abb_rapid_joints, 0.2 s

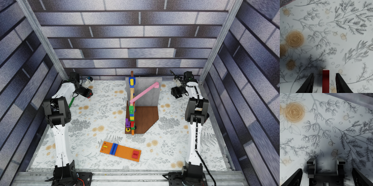R joints -8 150 135 -48 -13 -25, 605 -351 15, 44 17 -88, 34 -94 -1, 87. L joints 8 140 120 -44 17 35, 575 336 35, 44 -24 -87, -51 -86 -2, 38. Camera -122 -53 875, 64 0 -77, 0 -100 0
T_ROB_R: MoveAbsJ [-8.1,150.4,134.7,-48.2,-13.3,-24.6], vmax, fine, tool0;
T_ROB_R: g_MoveTo 87.1;
T_ROB_L: MoveAbsJ [8.2,140.4,119.6,-44.0,17.5,34.8], vmax, fine, tool0;
T_ROB_L: g_MoveTo 38.3;

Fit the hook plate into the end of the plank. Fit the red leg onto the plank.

T_ROB_R: MoveAbsJ [-7.9,150.9,135.5,-47.8,-13.3,-24.3], vmax, fine, tool0;
T_ROB_L: MoveAbsJ [8.2,140.3,119.6,-44.3,17.5,34.8], vmax, fine, tool0;
T_ROB_L: g_MoveTo 39.7;
